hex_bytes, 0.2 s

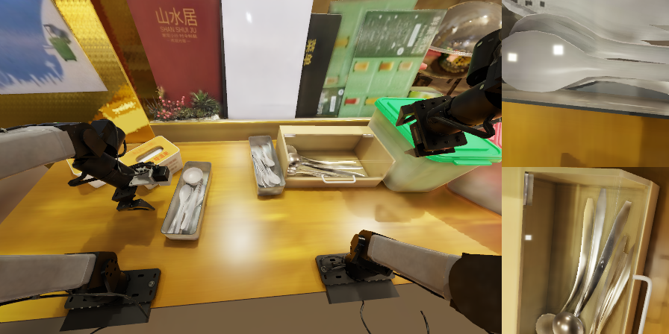R 387 257 327, 19 83 52, 15 50 -85, 70. L -274 452 274, 38 92 10, 7 8 -99, 88. Camera 543, 2 76 65, 100 -3 0

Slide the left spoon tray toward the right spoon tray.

8008008008008008003DB7F78067FE8017F58020A9
